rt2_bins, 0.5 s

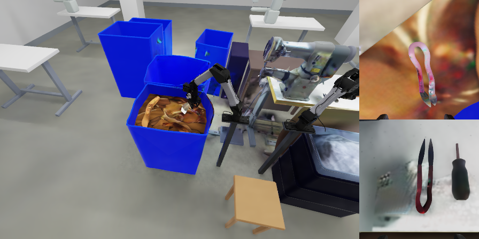R 307 -560 103, 63 2 -78, 0 -100 -2, 59. L 135 568 -49, -4 -7 -100, 68 -73 3, 51. Camera -918 494 951, 65 13 -74, 19 -98 -1

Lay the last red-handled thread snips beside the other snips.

0 128 128 128 128 128 128 90 126 117 124 128 128 158 127
